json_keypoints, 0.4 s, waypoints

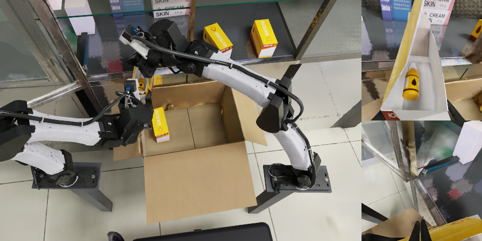R 294 174 282, 29 82 -49, 94 -33 0, 0. L 246 152 168, 96 -10 -27, -7 -99 12, 55. Camera -257 23 976, 45 -1 -89, 1 -100 1
{"right": {"points": [259.4, 75.6, 341.4, 284.3, 177.6, 282.4, 303.2, 170.9, 282.3]}, "left": {"points": [131.6, 164.3, 201.1, 243.7, 115.1, 172.7, 249.1, 189.2, 164.1]}}

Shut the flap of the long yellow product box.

{"right": {"points": [257.3, 60.3, 326.9, 282.7, 162.6, 268.8, 301.5, 155.9, 268.7]}, "left": {"points": [131.6, 164.4, 200.8, 243.8, 116.3, 172.4, 248.9, 188.4, 163.7]}}
